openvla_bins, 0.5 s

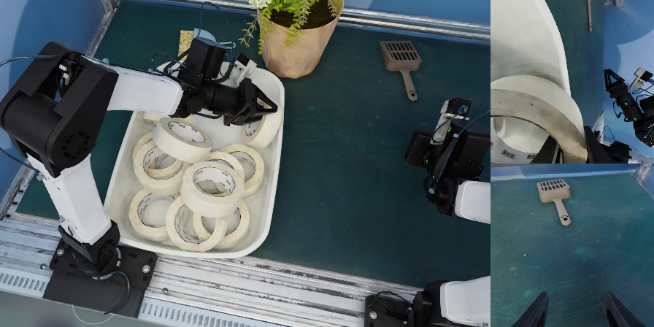R 399 -54 789, 23 -45 86, 96 26 -12, 52. L 54 -113 786, 88 15 46, 48 -31 -82, 22. Camera 746, 0 -47 -88

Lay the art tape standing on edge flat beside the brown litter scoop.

108 119 114 140 79 139 139 131 113 84 125 138 123 0
